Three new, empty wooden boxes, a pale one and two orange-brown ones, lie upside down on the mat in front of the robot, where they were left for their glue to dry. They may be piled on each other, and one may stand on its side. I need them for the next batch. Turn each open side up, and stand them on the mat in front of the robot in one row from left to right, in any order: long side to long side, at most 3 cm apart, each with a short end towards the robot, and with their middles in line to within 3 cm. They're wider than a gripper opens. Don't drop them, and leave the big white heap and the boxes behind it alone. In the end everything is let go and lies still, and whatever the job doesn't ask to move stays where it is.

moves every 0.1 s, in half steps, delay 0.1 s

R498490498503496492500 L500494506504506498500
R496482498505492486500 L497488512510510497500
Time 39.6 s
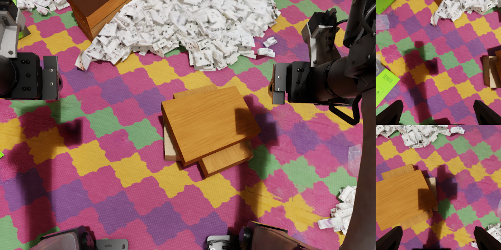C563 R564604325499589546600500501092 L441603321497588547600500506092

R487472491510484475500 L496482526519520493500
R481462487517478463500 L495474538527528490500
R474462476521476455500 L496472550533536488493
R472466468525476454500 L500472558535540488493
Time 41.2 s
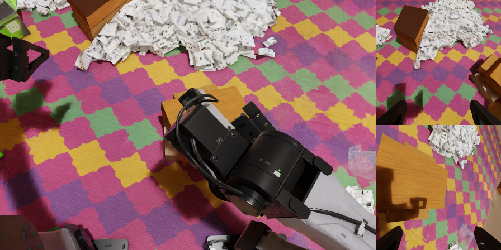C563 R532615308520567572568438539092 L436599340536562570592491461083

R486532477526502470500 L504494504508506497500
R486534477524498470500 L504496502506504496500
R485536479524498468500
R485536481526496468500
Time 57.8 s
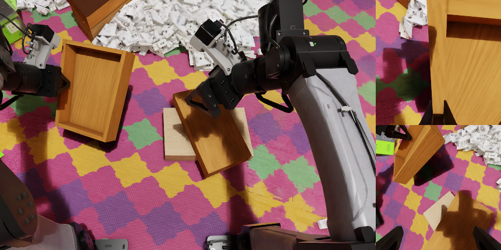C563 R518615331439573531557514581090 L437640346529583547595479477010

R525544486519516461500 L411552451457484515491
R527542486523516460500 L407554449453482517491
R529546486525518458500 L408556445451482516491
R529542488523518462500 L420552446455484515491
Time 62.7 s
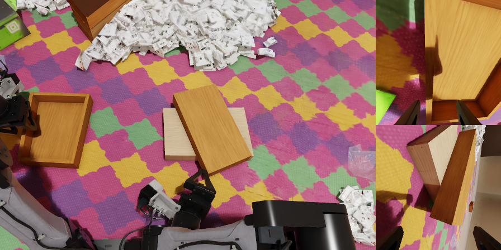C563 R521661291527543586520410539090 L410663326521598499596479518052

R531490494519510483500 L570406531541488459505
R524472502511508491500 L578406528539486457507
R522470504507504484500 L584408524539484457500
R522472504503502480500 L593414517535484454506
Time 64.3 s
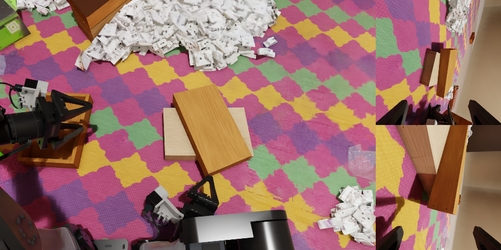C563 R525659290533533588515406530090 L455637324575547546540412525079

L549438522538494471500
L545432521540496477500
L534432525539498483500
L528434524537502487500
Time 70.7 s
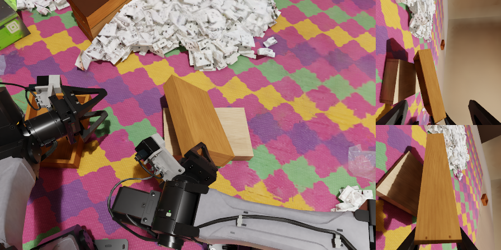C563 R517633304521550584557424531044 L467627326579517559516402507079

R425472509488506553490
R419478508488508557490
R413482506488508561490
R409488505485508563490
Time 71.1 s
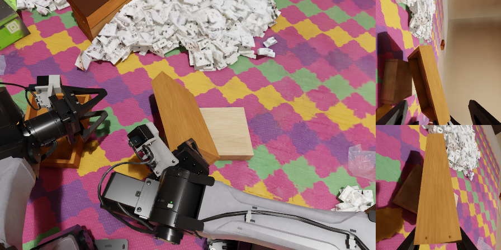C563 R510630305514558580571438533044 L467627326579517559516402507079

R407490505483506565490
R408494503481506567490
R406496501481504569490
R418496498484502557490
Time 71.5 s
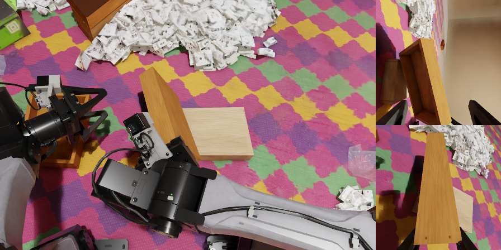C563 R503629307503563577585458531044 L467627326579517559516402507079

R418500498482500559490
R426496501484502559490
R436494503488504553490
R444496504488504555490
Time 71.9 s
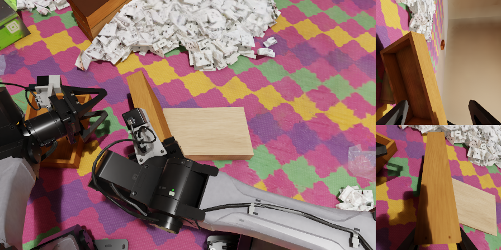C563 R498632306493569572591475533044 L467627326579517559516402507079

R449494506490504559490
R455486509494504556490
R459476509498504556490
R457474509498504556490
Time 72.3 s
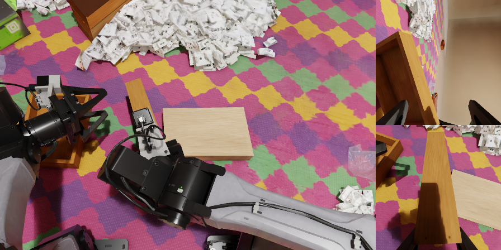C563 R497637305486573567594490532044 L467627326579517559516402507079

R461478509498504558490
R459474509498502550490
R455470507501498542490
R453468507502496534490
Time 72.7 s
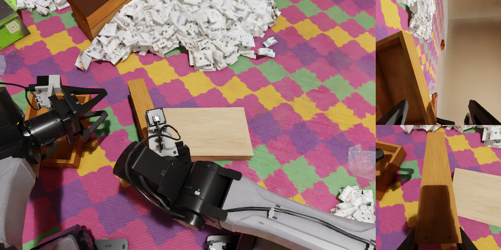C563 R498638306479572566596502528044 L467627326579517559516402507079

R454468505502496532490
R456468505502496530490
R458468505502496528490
R462468505502498526490
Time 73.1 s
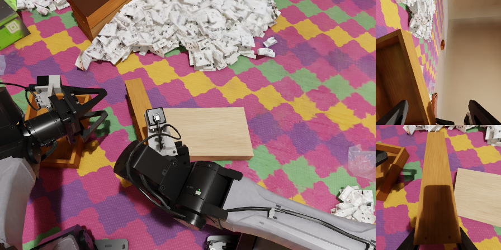C563 R496638306476572565596506528044 L467627326579517559516402507079

R469470508504498522490
R477472508505500516490
R483474509507502513490
R489482509505502508490
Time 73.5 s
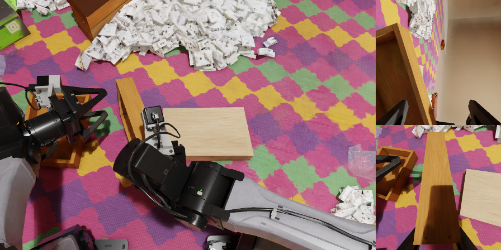C563 R493637306469570564594514530044 L467627326579517559516402507079

R493486508504502504490
R498488506
R500492504
R500492504
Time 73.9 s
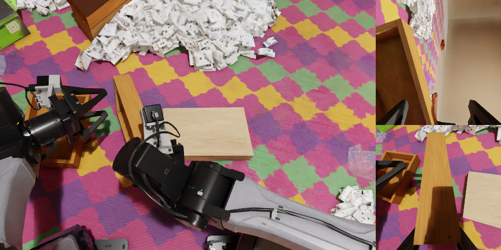C563 R492635306468569565594516530044 L467627326579517559516402507079

R500492504
R500492504
R500492504
R502496502
R504500502
R504504500
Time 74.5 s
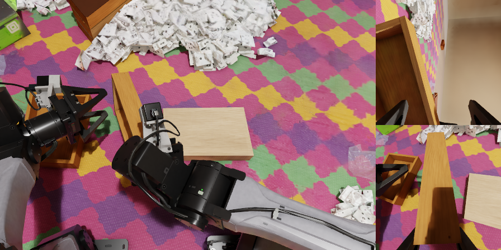C563 R491634306467568566594517530044 L467627326579517559516402507079

R504504500
R504504500
R504504500
R502504500
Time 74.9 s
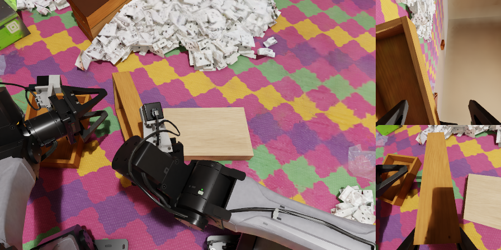C563 R492634307467568566594517529044 L467627326579517559516402507079

R502504498
R502504498 L508512501492496497500
R502504498 L518526499482490493500
R502504498 L524536502475486492500
R502504498 L522534508473482492500
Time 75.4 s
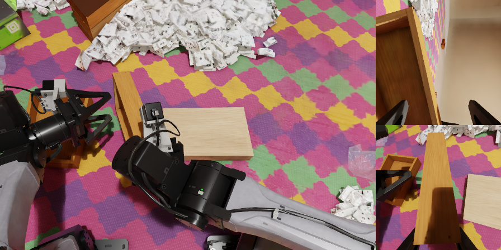C563 R492634307468568566594517529044 L470630325579519558514402513079

R502504498 L528522524482484495494
R502504498 L540516531490486497494
L541508537498488500486
L535502541500486500490
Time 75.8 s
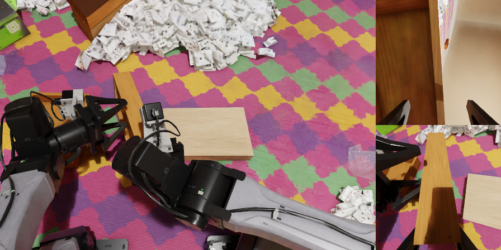C563 R492634307468568566594516529044 L478635325579523557512403523072

L515498539502486500483
L504500532502486500487
L494502526500486500460
L493502520500490500460
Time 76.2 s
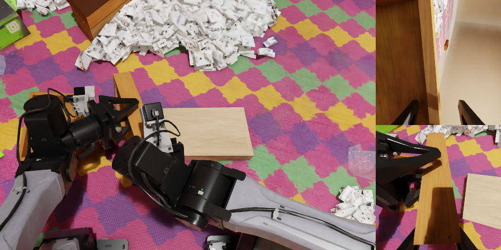C563 R492634307468568566594516529044 L483635328577523559512403523036

L493504518500492500464
L493502516500494500483
R500504498 L493498516504494502490
R500504498 L493498516508496505491
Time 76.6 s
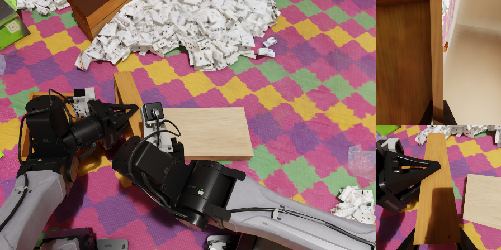C563 R492634307468568566594517529044 L483636328577524560509404527010

R500504498 L493498514510496507491
R500504498500498498527 L493496512510496505491
R498502498500498498527 L493496512508496507491
R498502498500498498525 L491496511508496507491
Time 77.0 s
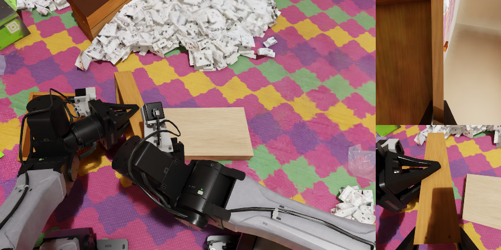C563 R492634307469567567595516528058 L483637329576524560509404527010

R500506496 L498488504508500501491
R500506496 L502484500506502498491
R500506496 L504484498504504496491
R507494482498496498518 L504486498
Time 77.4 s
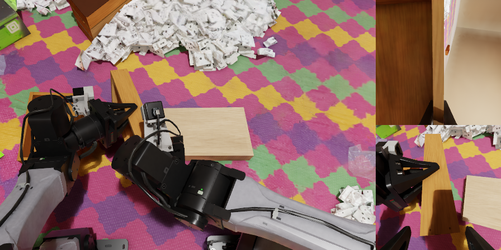C563 R492633307469567568595517528070 L482638330574525562512404525010

R512482471498496498518 L504486498
R523464454496498498511 L504488496
R532450442 L504488498
R538460447496504496500 L502490498
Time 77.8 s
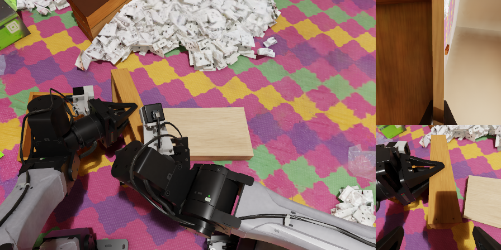C563 R492627302464565567593518532090 L482637330575524562512404524010

R557482462492506493500 L506484500500504506491
R574502475489506491500 L508480503499504516491
R589518494476504496488 L512476505498508528491
R596530507466500504488 L514480503499510540491
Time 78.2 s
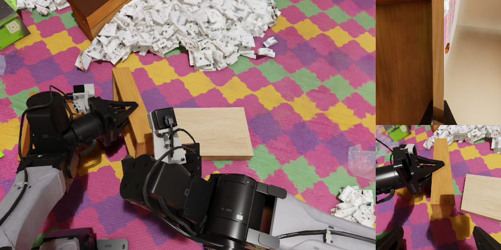C563 R497621298463565567593520531087 L483635330575526560514404524010

R576542502464492501493 L510498499495508538491
R559564490460480499483 L506518494491506539491
R547580485456470499483 L503532492487504539491
R555584494454472503491 L504530494489506541491
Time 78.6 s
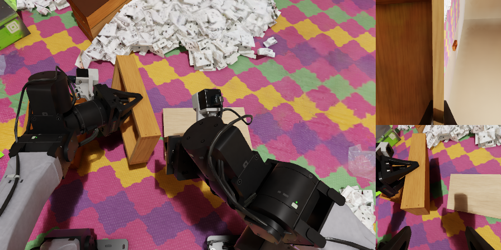C563 R513621305464569563593529521066 L485630332574535557529407520010

R551576492457468509485 L504532496491508543491
R539572489459462513485 L502540498489508545491
R531572490459460517492 L500548498487508545491
R527574492459462519486 L498552496487508545491
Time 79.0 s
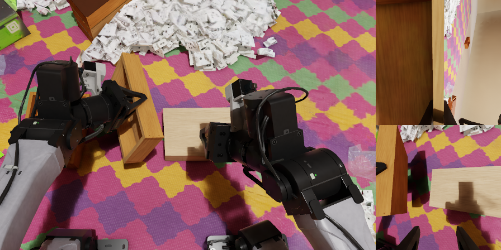C563 R528627311464576554593533515047 L487631332570548553545413519010

R526568496460464523487 L496550496489508545491
R526554498466468526493 L496548496491508545491
R528540502472470528486 L494546496491508545491
R529532510476472528487 L494546496491508547491
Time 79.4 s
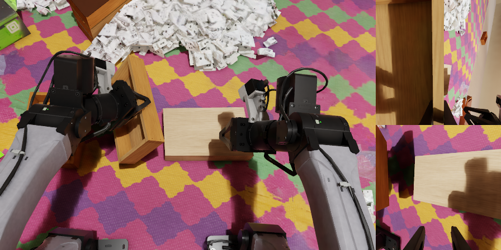C563 R539639316458584535591540514031 L489635333563560549560422519010

R531530512476476528493 L492546495491508547491
R531532512474480530488 L490546495491508547491
R531532510474482530488 L486548495491508547491
R531532508472484532494 L482548495490508549491
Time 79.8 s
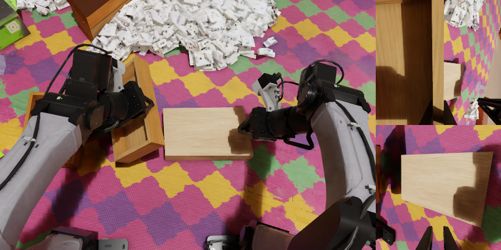C563 R551646324452584523587546515008 L491639333553572545574435516010

R529534508469486534492 L482548495490510549491
R529534508467488536493 L480546493490510551491
R528534506465490536500 L480544493490510551491
R528534502463492535500 L479546490490510551491
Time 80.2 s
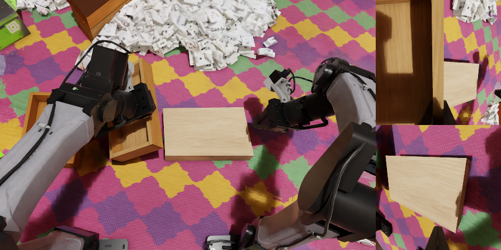C563 R561653330447584513585551515000 L491643334544580542584447513010

R528532498463494535500 L475548490490510551491
R527534494461496533500 L471550488490508553491
R505520480466496530500 L469556488490510559491
R485506465472498526500 L469560488489512565491
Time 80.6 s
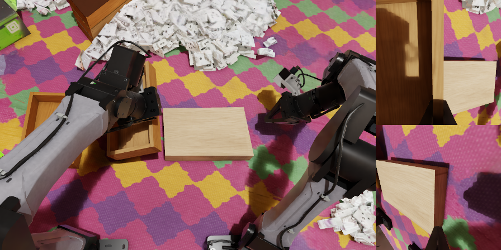C563 R571660337442581504581558512000 L492648334533586539592461509010

R469492456474498524500 L465566487489514569491
R469490460476500524500 L459570487491512572491
R471492464478502522500 L445582488492508560491
R470494466478502522500 L437588489493504548491
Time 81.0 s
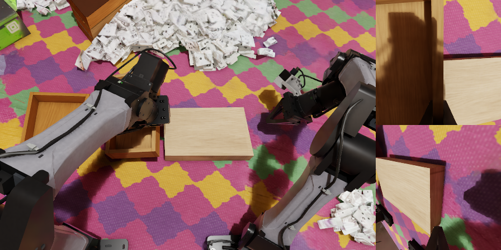C563 R572661336440580501579559512000 L494656334517592535598482502010

R472496468480504521500 L432588491493502538491
R476496474483504519500 L439576486494502532491
R479492480489504515500 L437566487494500530491
R483492485491502511500 L437556489496498526491
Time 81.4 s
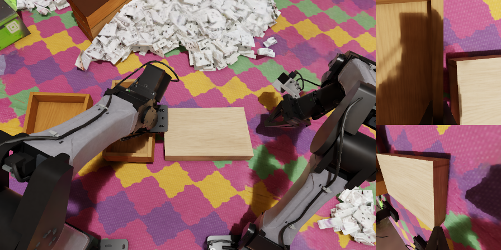C563 R570661333436577496576564508000 L491665334510594534599489499010

R489494491495502508500 L441548488494498526491
R492498493 L437544483492498525491
R496502496 L435538481492500525491
R498504496 L433536479490500525491
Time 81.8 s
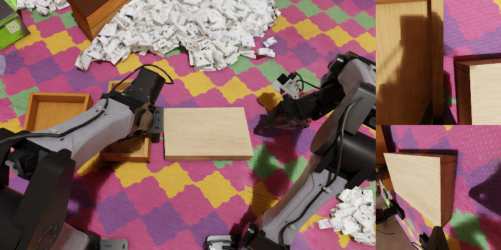C563 R568659332433574495574567506000 L488668335510593536599490500010

R500504498 L436534475490500523491
L442532476490500523491
L444532474490500521491
L446530474490500521491
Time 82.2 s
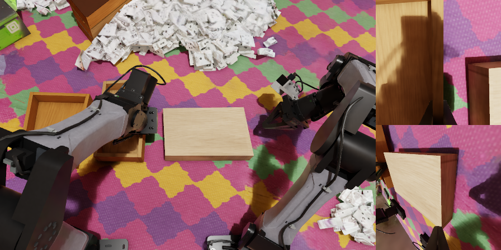C563 R568660332433574495573568505000 L484670336508593536600491500010

L448528474491500519491
L456524473491500519491
L462522473491500519491
L466520473489502519491
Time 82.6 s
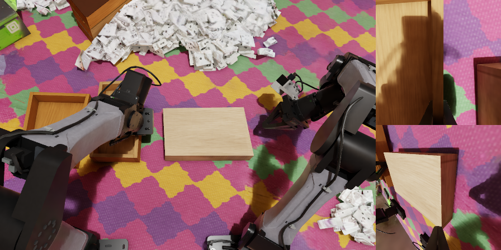C563 R568660332433574495573568505000 L481671336507593536600492500010

L466520473489502519491
L466520473489500517491
L466520473489500517491
L466520473489498517491
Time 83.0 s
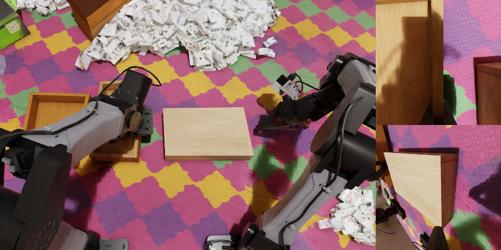C563 R568660332433574495573568505000 L481671336507593536600493499010

L470518474491498515491
L477512480491498511491
L485508487493498508491
L492502493
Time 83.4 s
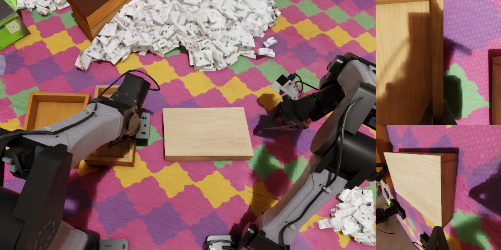C563 R568660332433574495573568505000 L477674333501595533600499500010

hold
hold
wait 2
R502498502506504500500 L503500490
R502494504512510503500 L505502480
